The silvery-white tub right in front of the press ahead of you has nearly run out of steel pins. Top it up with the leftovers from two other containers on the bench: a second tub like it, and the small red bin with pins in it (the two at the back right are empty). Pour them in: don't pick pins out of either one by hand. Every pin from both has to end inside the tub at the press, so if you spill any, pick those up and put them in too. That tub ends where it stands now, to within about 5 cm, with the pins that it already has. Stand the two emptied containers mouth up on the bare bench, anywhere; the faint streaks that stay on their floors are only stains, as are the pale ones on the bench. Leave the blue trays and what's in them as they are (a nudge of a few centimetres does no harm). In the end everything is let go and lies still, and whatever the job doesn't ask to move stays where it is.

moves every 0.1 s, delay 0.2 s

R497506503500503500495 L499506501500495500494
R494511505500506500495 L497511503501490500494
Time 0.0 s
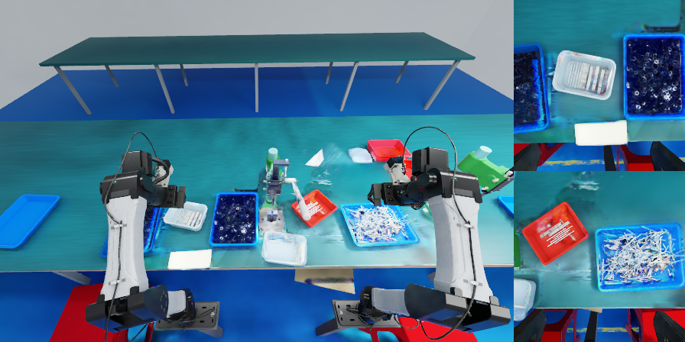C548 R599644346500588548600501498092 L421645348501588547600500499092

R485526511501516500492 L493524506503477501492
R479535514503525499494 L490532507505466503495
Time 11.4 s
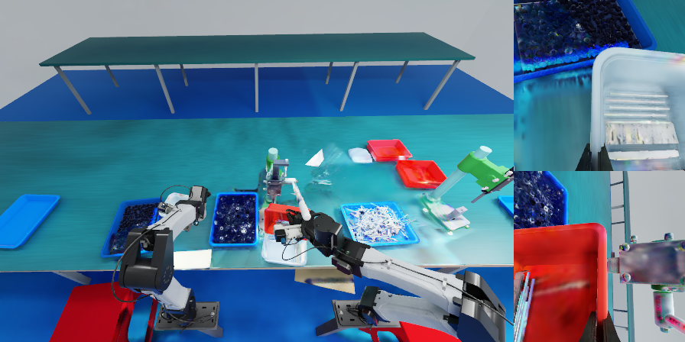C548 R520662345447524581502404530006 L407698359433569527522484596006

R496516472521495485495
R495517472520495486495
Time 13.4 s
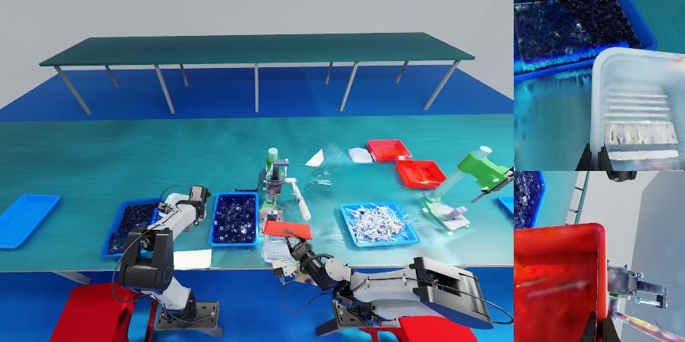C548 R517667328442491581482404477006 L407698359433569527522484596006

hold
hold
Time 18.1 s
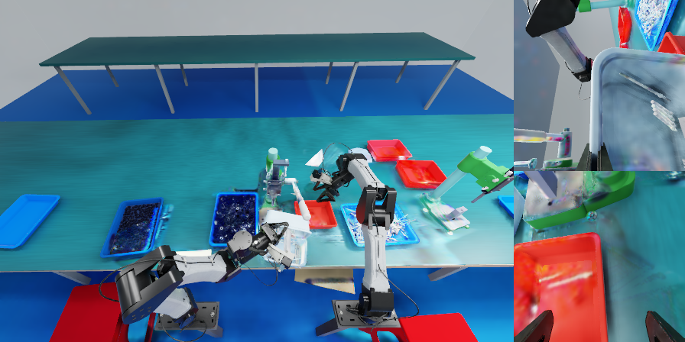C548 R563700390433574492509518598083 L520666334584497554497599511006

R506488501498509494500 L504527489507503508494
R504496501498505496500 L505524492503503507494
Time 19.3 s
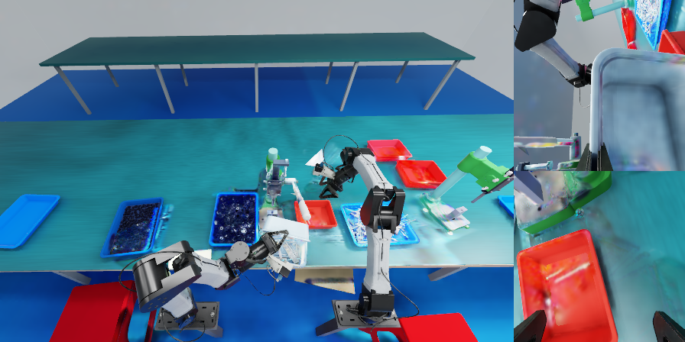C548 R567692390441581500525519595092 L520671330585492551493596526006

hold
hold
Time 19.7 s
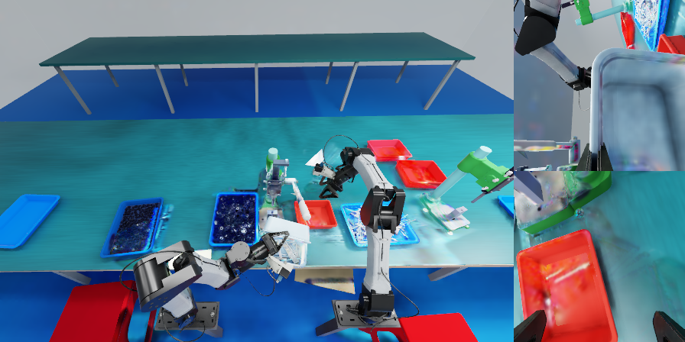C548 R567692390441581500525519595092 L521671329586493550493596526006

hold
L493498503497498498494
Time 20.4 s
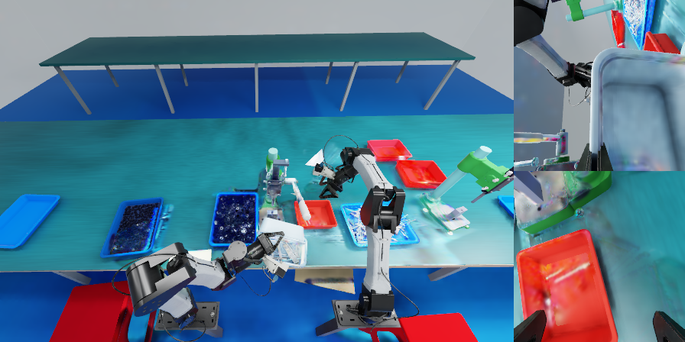C548 R567693390441581500525519595092 L514674331584499554491598517006

L421477526468483467494
L422480527468481465494
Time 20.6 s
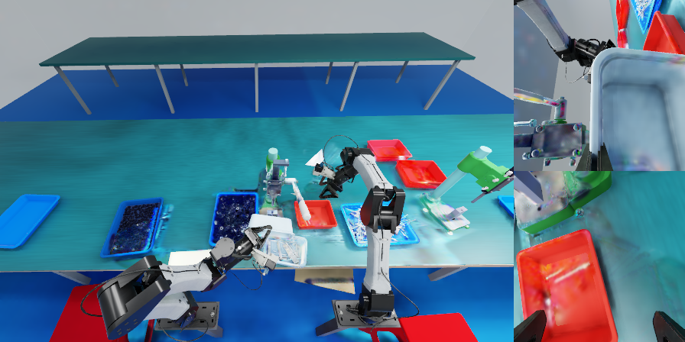C548 R567693390441581500525519595092 L502670336578498562499600504006

L424485528468479462494
L424490529468478461494
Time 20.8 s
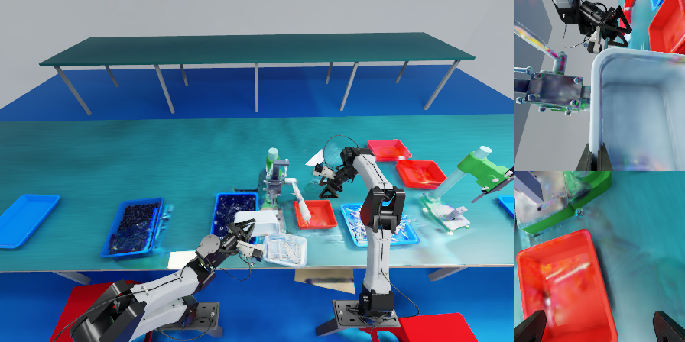C548 R567693390441581500525519595092 L488668342569500573513598488006

L425493531469476461494
L428489533471474460494
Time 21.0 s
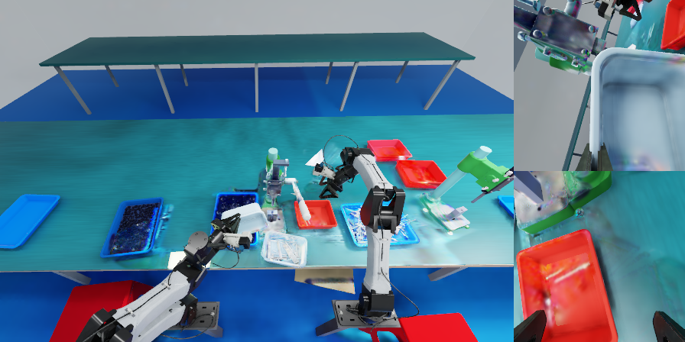C548 R567693390441581500525519595092 L474669348557504582531591474006

L430482535476473460494
L430482536478471461494
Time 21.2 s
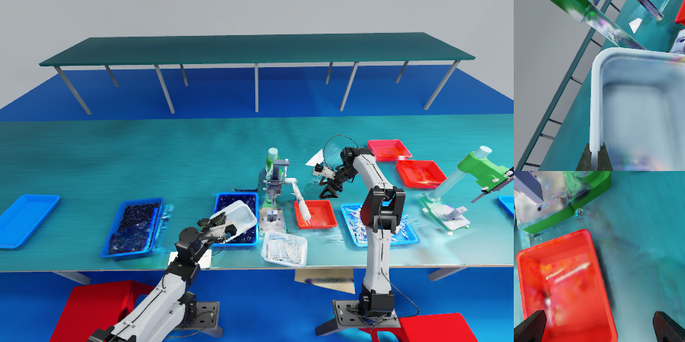C548 R567693390441581500525519595092 L459674353543515589550578462006

L430493536477471462494
L430499536478470463494
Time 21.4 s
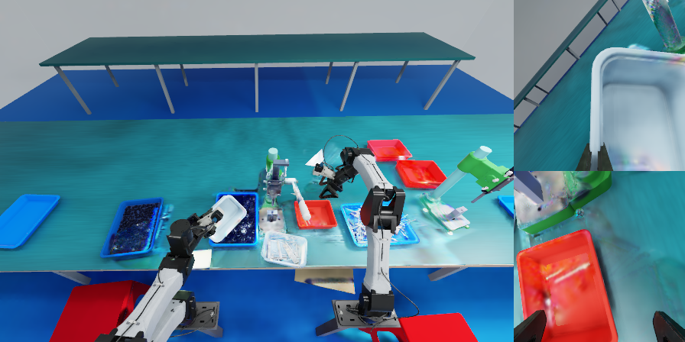C548 R567693390441581500525519595092 L446675358529524593570560462006

L432507537480470465494
L434514536482470468494
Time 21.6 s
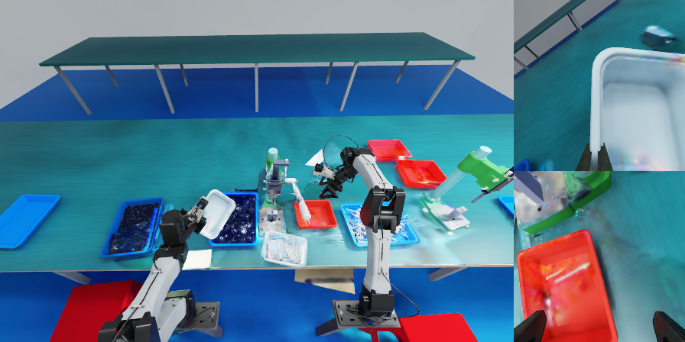C548 R567693390441581500525519595092 L434678364517537591586540468006

L438524535484471471494
L440531535485471473494
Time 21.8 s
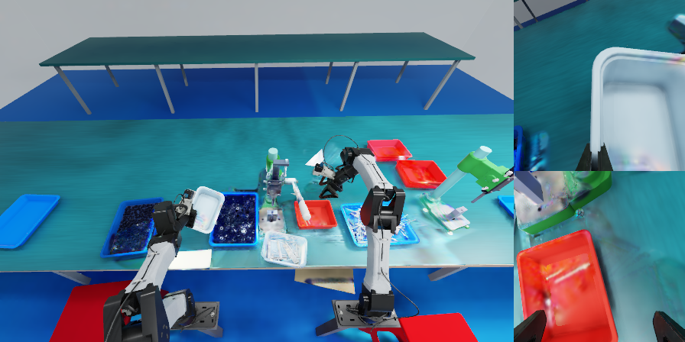C548 R567693390441581500525519595092 L422684369508549587596520479006

L447537532488473477494
L451540529490475480494
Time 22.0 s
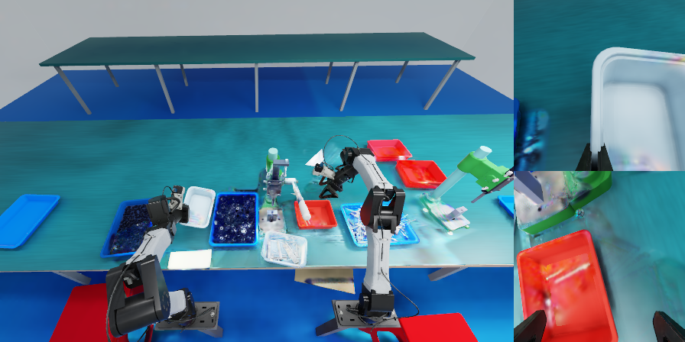C548 R567693390441581500525519595092 L412692373503559580600504493006

L465533522495481488494
L475524518500487494494
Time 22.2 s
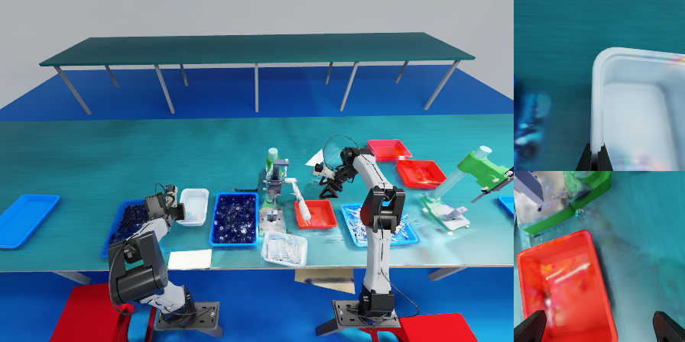C548 R567693390441581500525519595092 L405702377501568573599491507006

L485510514503492499494
L489507509503495500494
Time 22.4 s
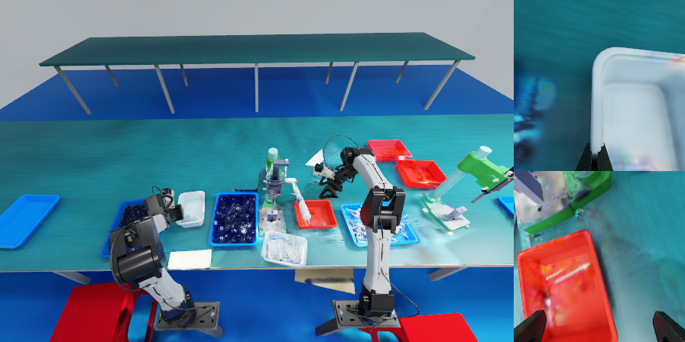C548 R567693390441581500525519595092 L401710379500571570597484516006

L491505505501496500494
L492505502500496501494
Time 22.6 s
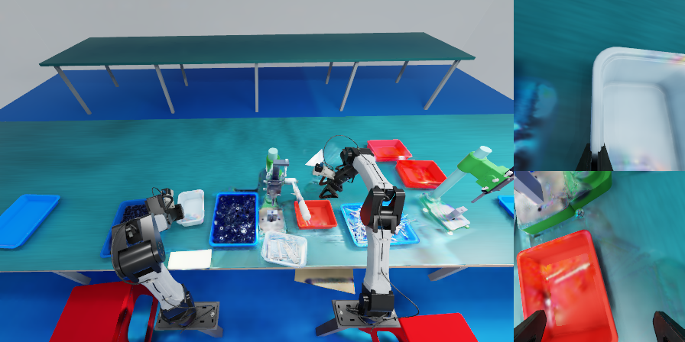C548 R567693390441581500525519595092 L400711381499570572597483518006

L492504500499497501515
L492503499499497501515
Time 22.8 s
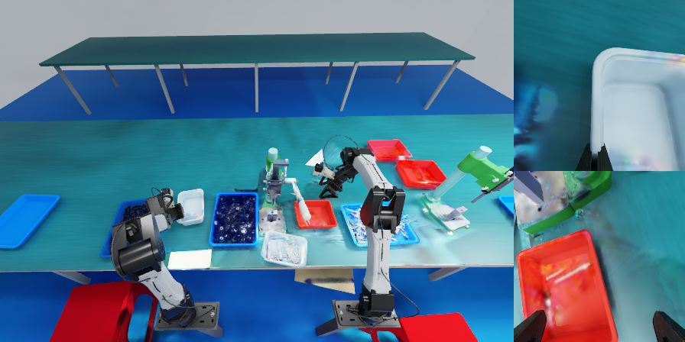C548 R567693390441581500525519595092 L399711382499569573597482518006

L493501499499497501526
L493496499499497501515
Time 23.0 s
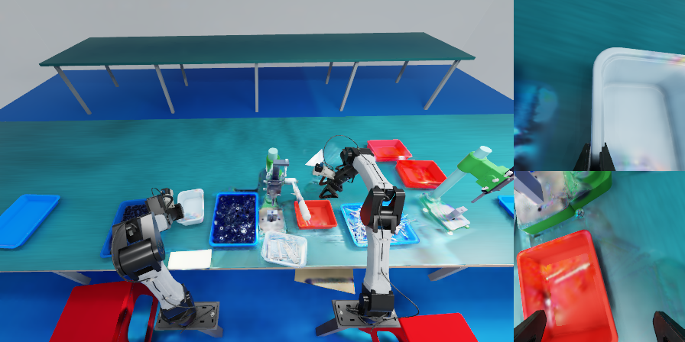C548 R567693390441581500525519595092 L399712382499569572597482518014

L492487495500497501516
L491477494501497502509
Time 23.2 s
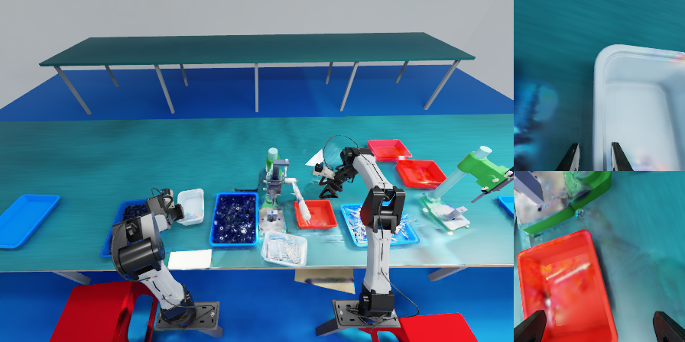C548 R567693390441581500525519595092 L399713381499570572597482519031

L489461493503497503521
L488448493505498504517
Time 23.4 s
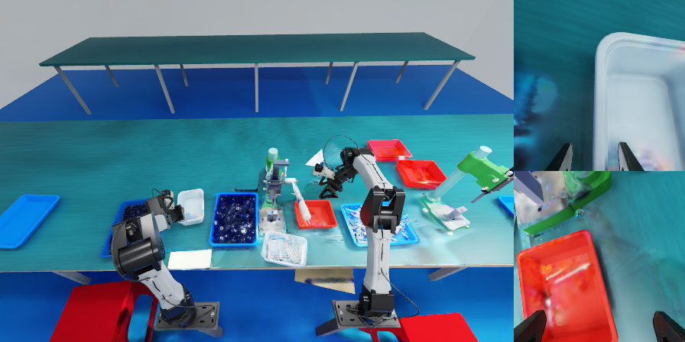C548 R567693390441581500525519595092 L400714379500572569596481520041

L486441496505497506526
L485438501505495507519
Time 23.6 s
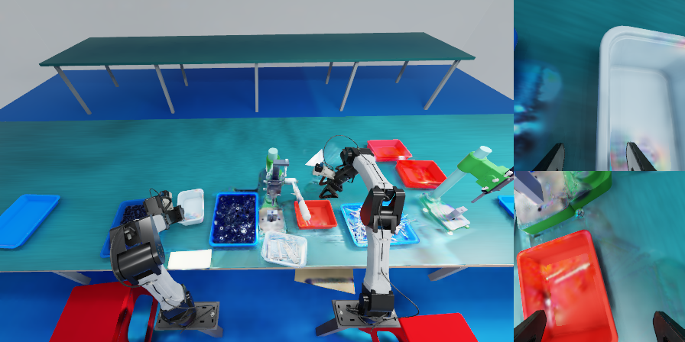C548 R567693390441581500525519595092 L399711376500574567596481522056

L485441507505495508522
L484447507505494508514
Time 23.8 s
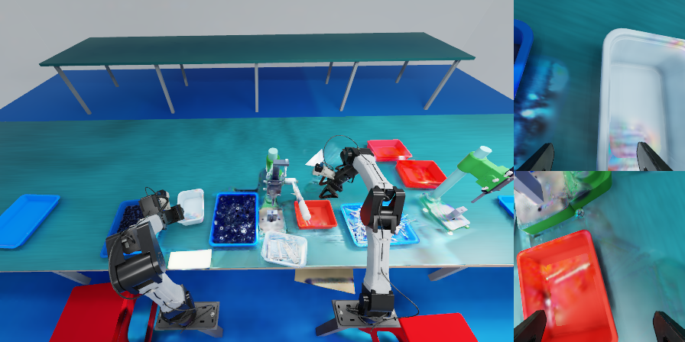C548 R567693390441581500525519595092 L399706373500575566595480523074

L486458507505495507506
L487466507505496507500
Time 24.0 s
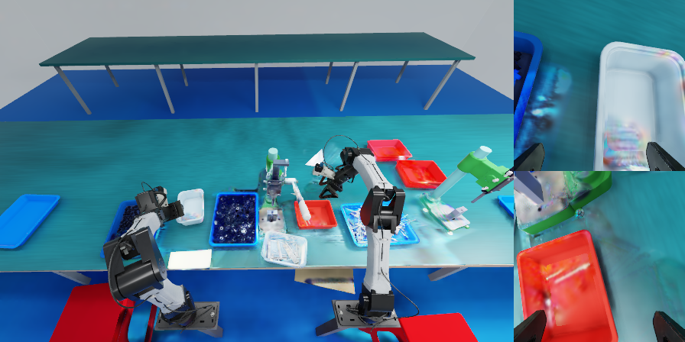C548 R567693390441581500525519595092 L398700373498576565595482524088

L489471507505497506500
L490473507506497505500
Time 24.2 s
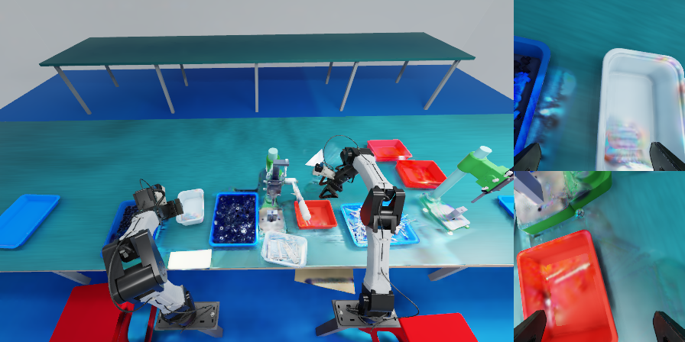C548 R567693390441581500525519595092 L398697373496576565595483525091

L491473508506497505500
L491473508506497505500
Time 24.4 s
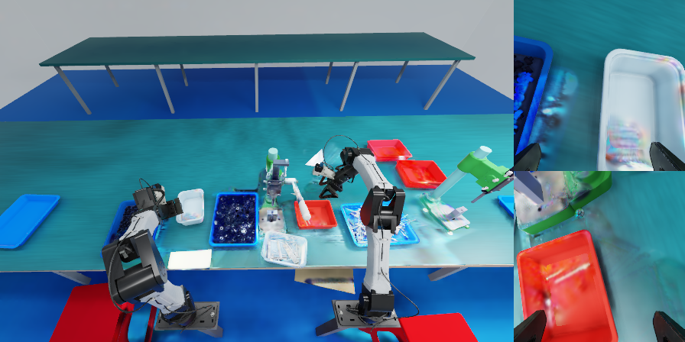C548 R567693390441581500525519595092 L397697373495576564595484526091

L491473508506498505500
L491473508506498505500
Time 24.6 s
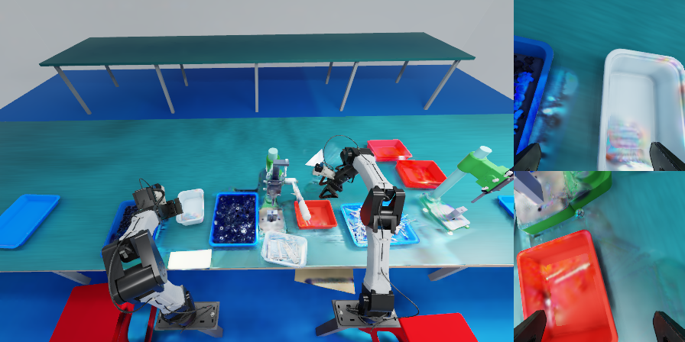C548 R567693390441581500525519595092 L397697373495576564595484526091

L493477507506498504500
L496487504503498502500
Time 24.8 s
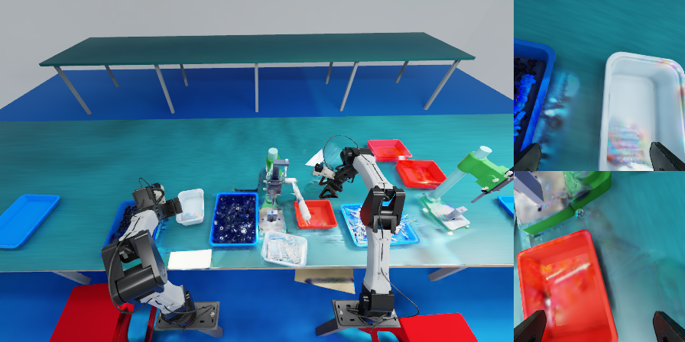C548 R567693390441581500525519595092 L396694373494575566595485526091

L498497501
hold
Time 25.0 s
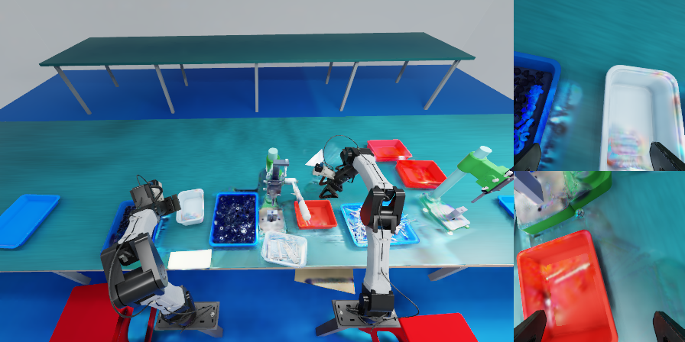C548 R567693390441581500525519595092 L395691374491573568595486527091

hold
hold
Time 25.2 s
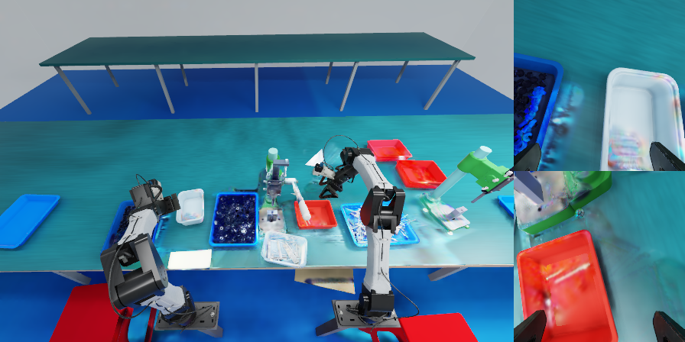C548 R567693390441581500525519595092 L395690375490573568595486528091

hold
hold
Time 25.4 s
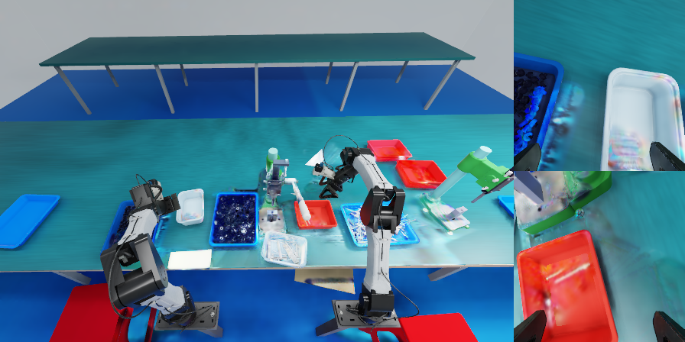C548 R567693390441581500525519595092 L395690375490573568595486528091

hold
hold
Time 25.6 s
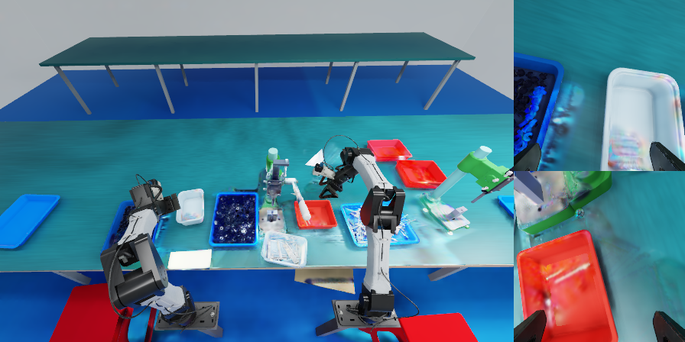C548 R567693390441581500525519595092 L395690375490573568595486528091

hold
hold
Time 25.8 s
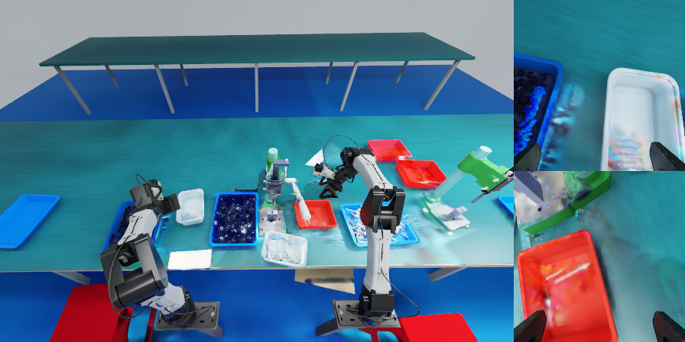C548 R567693390441581500525519595092 L395690375490573568595486528091

hold
hold
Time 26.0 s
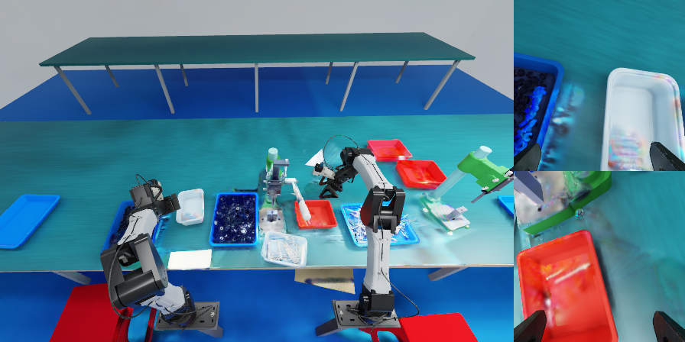C548 R567693390441581500525519595092 L395690375490573568595486528091

hold
hold
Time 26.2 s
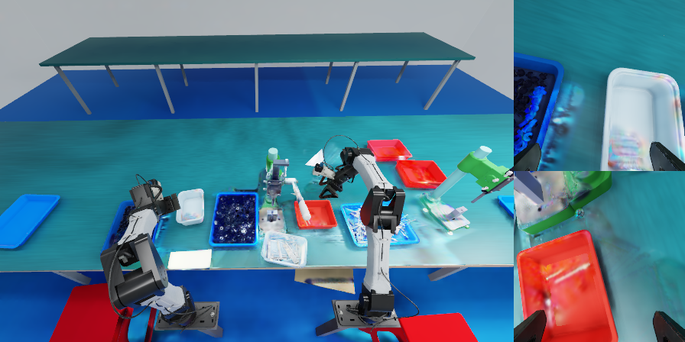C548 R567693390441581500525519595092 L395690375490573568595486528091

hold
hold
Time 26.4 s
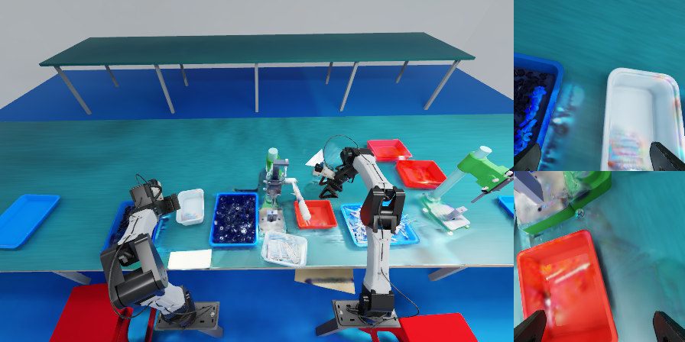C548 R567693390441581500525519595092 L395690375490573568595486528091

done
